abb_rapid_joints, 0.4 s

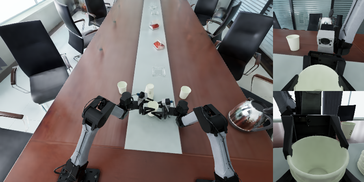R joints 21 141 67 73 -64 0, 411 -27 65, 8 100 0, 100 -8 -1, 67. L joints -27 134 71 62 57 0, 412 -15 104, 11 -99 -2, -99 -11 3, 70. Camera -94 65 810, 66 4 -75, 8 -100 2
T_ROB_R: MoveAbsJ [21.1,140.6,67.3,72.7,-64.3,-0.3], vmax, fine, tool0;
T_ROB_R: g_MoveTo 66.5;
T_ROB_L: MoveAbsJ [-26.9,134.3,70.6,61.8,57.1,-0.2], vmax, fine, tool0;
T_ROB_L: g_MoveTo 69.5;

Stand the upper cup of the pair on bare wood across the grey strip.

T_ROB_R: MoveAbsJ [21.0,140.6,67.1,71.7,-64.1,-0.2], vmax, fine, tool0;
T_ROB_R: g_MoveTo 64.6;
T_ROB_L: MoveAbsJ [-26.8,134.3,70.9,62.8,57.7,-0.5], vmax, fine, tool0;
T_ROB_L: g_MoveTo 66.6;
